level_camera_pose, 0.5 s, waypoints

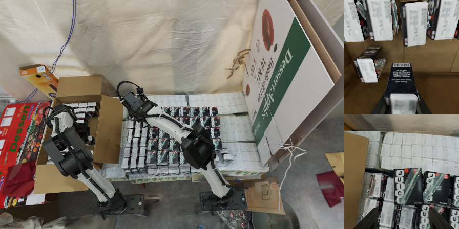R -145 837 482, -12 84 54, 99 4 16, 64. L -430 921 371, 4 100 3, -5 -2 100, 32. Camera 967, 0 87 49, 100 0 0
R464709371488584554599504516064 L392730343504600503495498600032

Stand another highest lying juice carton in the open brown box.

R465713372494583556599498513063 L390741342501600499494501600026
